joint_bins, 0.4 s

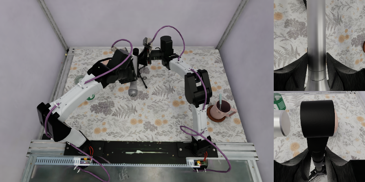R joints 19 127 99 10 -66 -17, 474 23 188, 6 99 -12, 100 -5 1, 22. L joints -42 87 90 -48 -10 -46, 298 37 255, 62 -33 -71, -2 -91 41, 31. Camera -183 -4 945, 51 3 -86, 2 -100 -2

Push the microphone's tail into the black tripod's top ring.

128 130 132 126 124 126 0 129 128 128 128 128 128 0
